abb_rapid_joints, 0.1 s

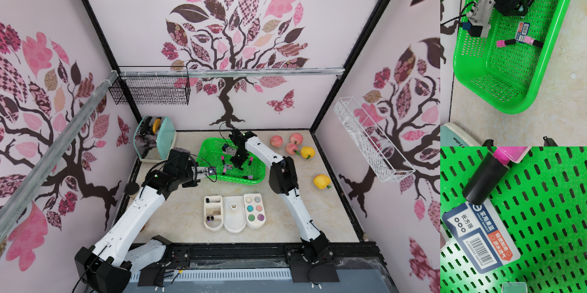R joints 30 149 139 -74 -6 -22, 447 -29 32, 4 14 -99, 79 -60 -6, 17. L joints -26 64 63 -46 4 64, 279 160 241, 60 -35 -72, -79 -13 -60, 35. Camera -132 65 887, 64 0 -76, -1 -100 -1
T_ROB_R: MoveAbsJ [29.7,149.4,138.6,-73.8,-6.0,-22.5], vmax, fine, tool0;
T_ROB_R: g_MoveTo 16.8;
T_ROB_L: MoveAbsJ [-25.8,64.2,63.0,-45.5,3.9,63.6], vmax, fine, tool0;
T_ROB_L: g_MoveTo 35.3;

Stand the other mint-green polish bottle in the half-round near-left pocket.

T_ROB_R: MoveAbsJ [30.8,138.1,138.0,-78.3,-11.1,7.4], vmax, fine, tool0;
T_ROB_R: g_MoveTo 2.0;
T_ROB_L: MoveAbsJ [-40.7,51.7,46.1,-23.9,-3.9,86.5], vmax, fine, tool0;
T_ROB_L: g_MoveTo 30.4;
